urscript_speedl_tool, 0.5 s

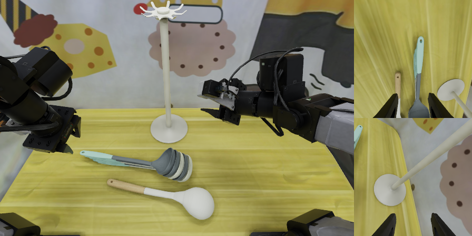R 82 338 365, -71 44 55, 23 -60 77, 49. L -265 383 260, 2 98 18, 16 -18 97, 43. Camera 552, 0 75 67, 100 0 0

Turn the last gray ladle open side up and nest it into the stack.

speedl(in_tool([0.000, 0.000, 0.000, 0.00, 0.00, 0.00]), a=5) # right
rq_move(117) # right
speedl(in_tool([-0.001, 0.000, 0.001, 0.00, 0.00, 0.00]), a=5) # left
rq_move(134) # left
